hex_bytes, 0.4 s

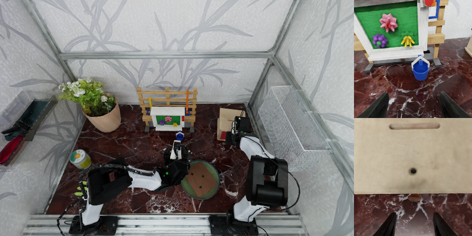R 296 806 507, 9 84 54, 98 0 -17, 47. L -15 786 440, 3 22 98, 100 7 -5, 67. Camera 898, -1 78 63, 100 1 0

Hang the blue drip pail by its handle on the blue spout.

8008008008008008007E28258057DD7C281480944F
